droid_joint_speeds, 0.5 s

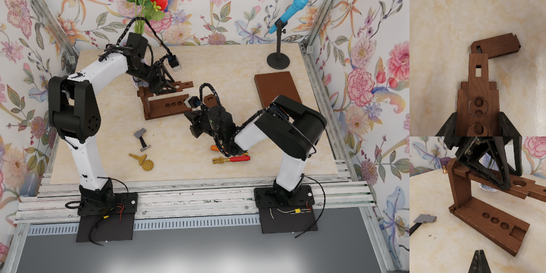R joints 47 101 30 55 -1 0, 295 23 104, 64 72 -28, 75 -67 0, 0. L joints -17 115 93 -46 38 57, 408 76 139, 12 -67 -73, -99 -16 -2, 46. Camera -191 -34 829, 47 -1 -88, -4 -100 -1

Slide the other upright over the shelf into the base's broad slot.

[0.00, 0.00, 0.00, 0.00, 0.00, 0.00, 1.00, -0.01, -0.02, -0.06, 0.08, -0.01, -0.02, 0.62]
